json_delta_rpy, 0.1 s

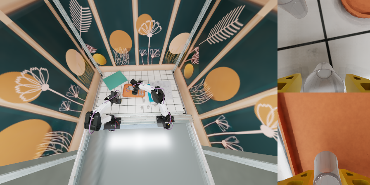R 337 52 56, 10 31 -94, 97 -26 2, 25. L 240 253 41, 42 -9 -90, -21 -98 0, 46. Camera -167 -11 946, 49 0 -87, -3 -100 -2

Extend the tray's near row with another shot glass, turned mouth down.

{"right": {"grip": 0.12}, "left": {"position": {"x": 0.1, "y": -0.1, "z": 0.3}, "rotation": {"roll": 0.0, "pitch": -0.1, "yaw": 0.0}}}
